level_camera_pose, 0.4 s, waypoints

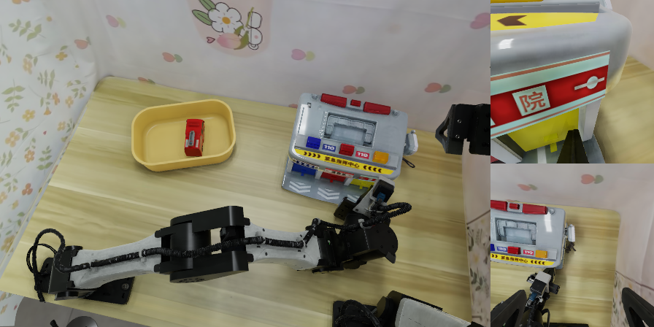R 353 442 256, 3 88 47, 99 2 -10, 94. L 286 703 265, 48 24 84, 87 1 -50, 0. Camera 741, 0 90 43, 100 0 0
R588610314503588547599502490094 L571676316548524584587501450000

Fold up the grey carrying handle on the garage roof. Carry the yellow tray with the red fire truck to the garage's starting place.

L564673300558525577579503439000
